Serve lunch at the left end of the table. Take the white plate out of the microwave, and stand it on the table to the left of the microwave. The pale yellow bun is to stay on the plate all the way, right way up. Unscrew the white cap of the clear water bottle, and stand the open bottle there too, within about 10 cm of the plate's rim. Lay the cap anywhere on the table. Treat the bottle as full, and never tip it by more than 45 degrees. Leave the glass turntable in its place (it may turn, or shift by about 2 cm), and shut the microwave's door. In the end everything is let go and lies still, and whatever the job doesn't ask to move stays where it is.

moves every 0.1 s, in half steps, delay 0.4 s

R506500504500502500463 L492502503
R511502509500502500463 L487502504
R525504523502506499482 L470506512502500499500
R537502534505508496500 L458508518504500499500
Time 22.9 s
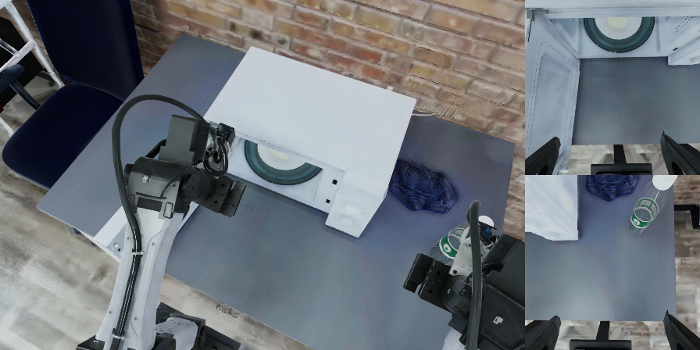C560 R580667290518589542590502456092 L479665336521588543590500456092

R551500546507512496500 L442510523506500498500
R559498552507514496500 L437510525506502498500
R569494555509516495500 L435512528505504496500
R571488556510518492500 L436512530505508496500
R571486554510520492500 L437514534505508496500
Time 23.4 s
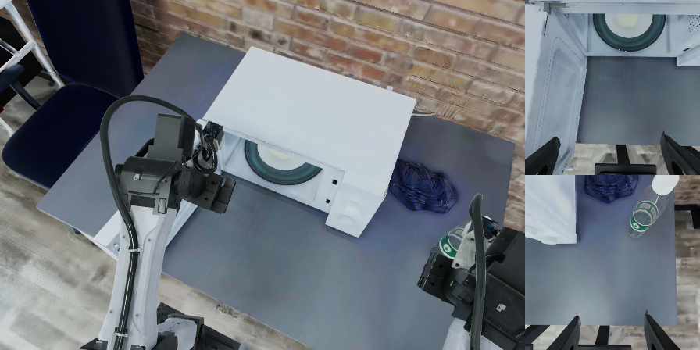C560 R583669294518589542590503456055 L472667338519588544592500460092

R571486554510520492500 L438514535508510497500
R573488556510520492500 L446518533508510497500
R573488556510520492500 L453522530508510497500
R573488556509520491500 L470534523505510496500
R575488555509520491500 L481544519503510497500
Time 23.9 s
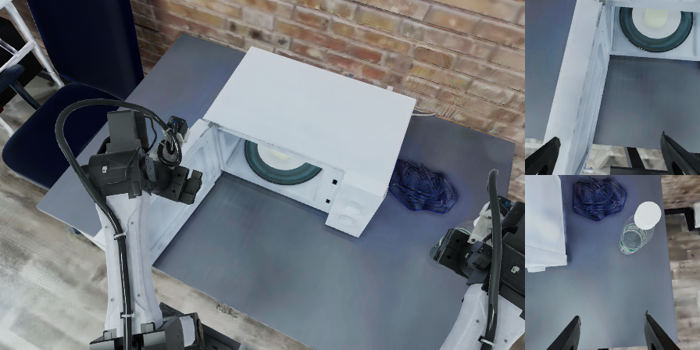C560 R595672305522588542586502449055 L456670344517587546594500466092

R574494551508518493500 L504548505501508497500
R571500550505518496500 L518548498501504497500
R563506544502516499500 L541532484503498497500
R554510537496512501500 L559510474506494498500
R540508525496510501500 L573492473506486500500
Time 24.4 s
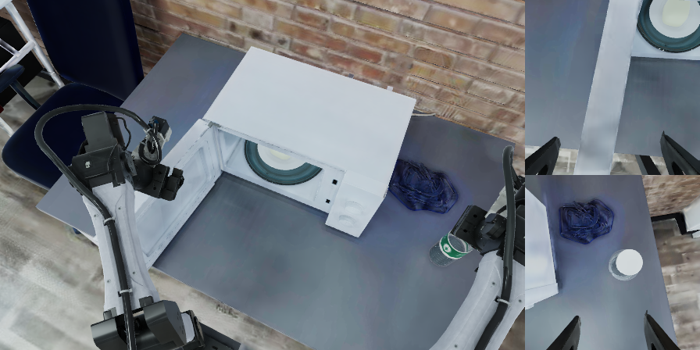C560 R608675317529586542581501442055 L446677349517586548593501464092

R533502516498508501500 L582488475503480497500
R522492508502506499500 L585490482503474495500
R518486504505506496500 L582492487503468495500
R513486502505504496500 L574484494503466495500
R511486501505504496500 L565476499503466495500
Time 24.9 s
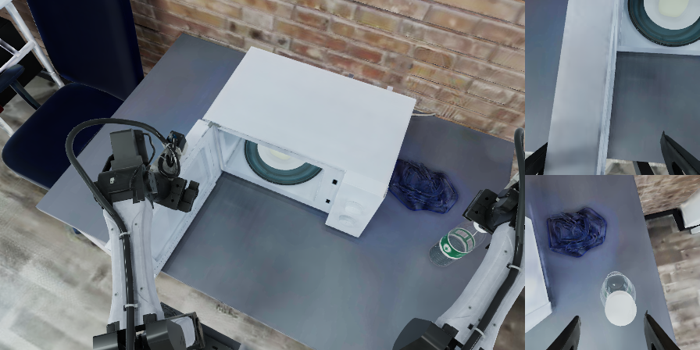C560 R617679325529589537578501437055 L455684346516586548594502465092

R511486501505504496500 L542450505507470496500
R511486501505504496500 L520426510509472497500
R511486501503504497500 L499408515522480495500
R511486501505504496500 L488406515530488494500
R511486501503504497500 L487432506524494496500
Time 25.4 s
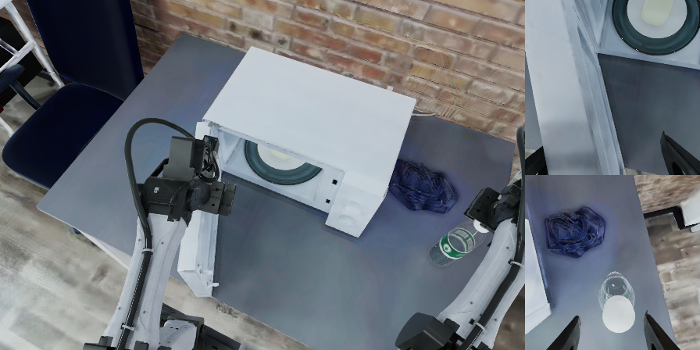C560 R618680326528589536578501437055 L473684343511587548597501476092

R509492501 L489434506535498497500
R509490501 L490434508547500495500
R508494499 L487444500551502494500
R506496500 L487462492547504495500
R506498500 L490470495544506494500
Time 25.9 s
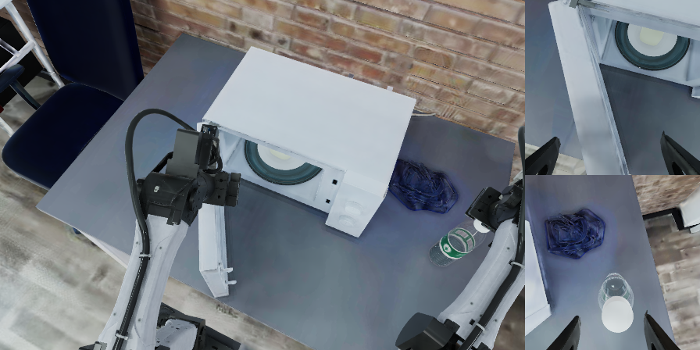C560 R618679326529588537578501437055 L474673345510582556599499483092

R506498500 L496474495542508494500
R506498500 L500484494527508497500
R506498500 L502486493524508496500
R506498500 L502482499526508496500
R506498500 L501480496528508495500
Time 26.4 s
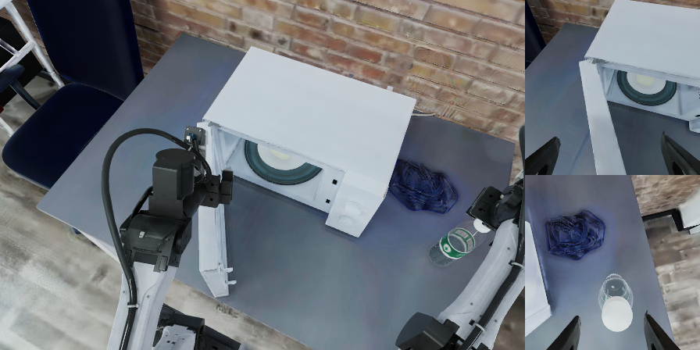C560 R618678326529588537577501437055 L472663347514555582599500484092

R506498500 L502478493528508495500
R506498500 L503478495530508494500
R506498500 L503486495522508497500
R504498499 L503490495515506499500
L504488494513506500500
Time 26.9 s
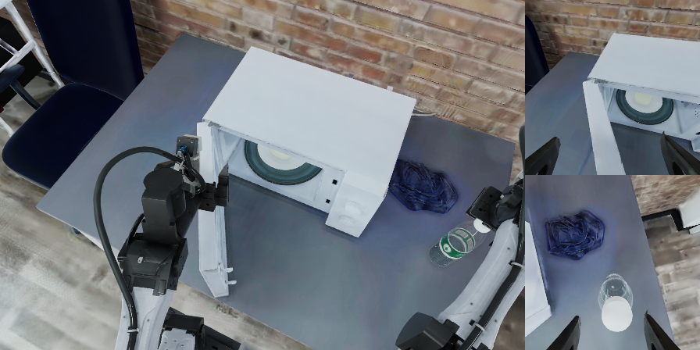C560 R619678326530588537577501436055 L471659347518537591598500481092

L503490497510504499500
L503494495506504500500
L501494497
L501492497
L501492497
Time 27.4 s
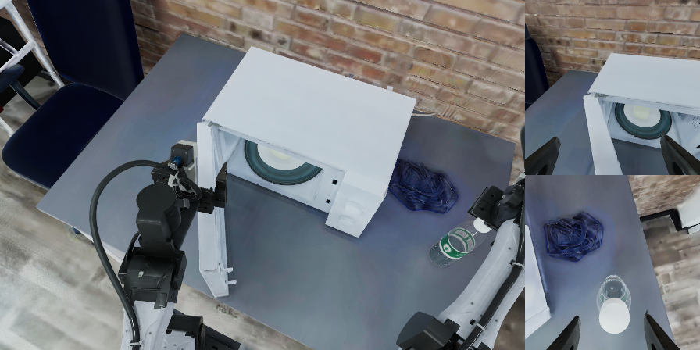C560 R619678326530588537576501436055 L471656346521523595598500479092

L501492497
L501492497
L501494497
L501494497
L501494497
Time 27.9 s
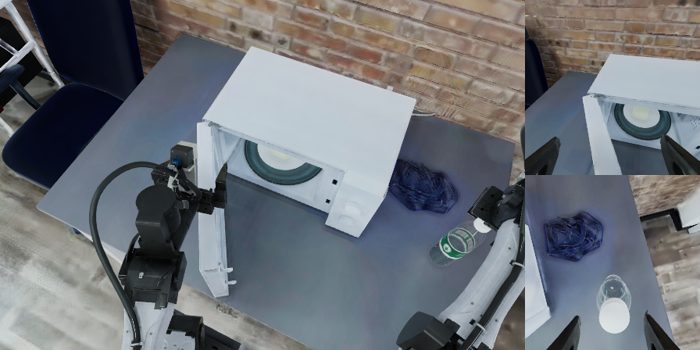C560 R619678326530588537576501436055 L471657346521522595598499478092

L501494496
L501494497
L501494497
L501496497
L501496497
L501496497
L501494497
L501494497
L501494497
L501496497
L501496497
L501496497
L500496500
L502496499
hold
R500514500
R499524498
R498534494500500500500
R492514488
R491494486
R492488488505500496500
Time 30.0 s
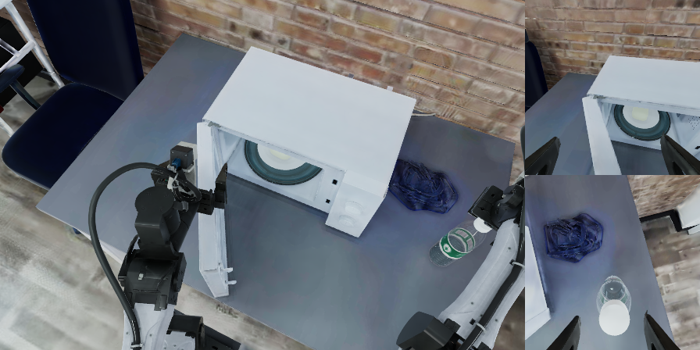C560 R620680327531588537576501436055 L471656346522521595597500478092

R492494490505500496500
R492502490
R490504489
R492500488
R491492491
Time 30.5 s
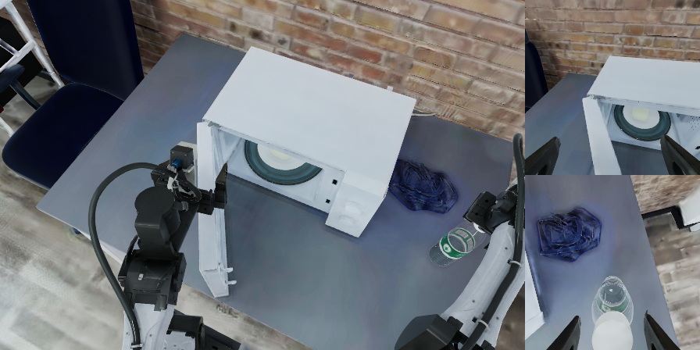C560 R621686326530588536576501435055 L471656346522521595597500478092

R491486492
R491484492
R491484492
R491484492
R491484492
